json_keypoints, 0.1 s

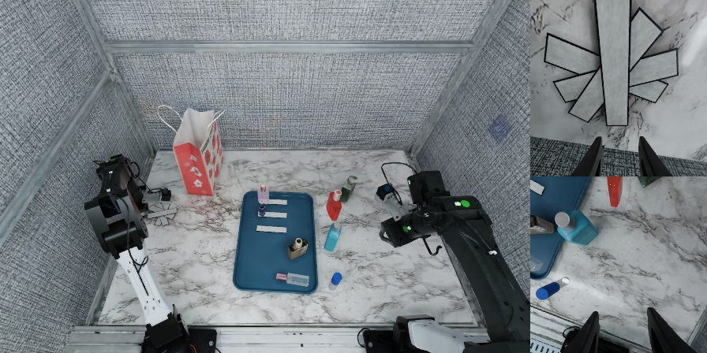R 238 -269 214, 31 14 -94, 42 -91 1, 44. L 405 508 41, 0 1 -100, -97 -25 0, 34. Camera -119 58 896, 63 1 -78, 1 -100 -1
{"right": {"points": [200.7, -284.9, 327.1, 224.3, -239.8, 213.9, 251.0, -297.4, 214.3]}, "left": {"points": [405.3, 506.9, 161.0, 379.0, 501.2, 41.0, 431.2, 514.4, 41.0]}}

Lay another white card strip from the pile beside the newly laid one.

{"right": {"points": [200.8, -284.9, 327.2, 224.5, -239.7, 214.0, 251.2, -297.4, 214.4]}, "left": {"points": [406.1, 506.5, 154.1, 380.2, 501.1, 34.1, 431.8, 514.1, 34.2]}}
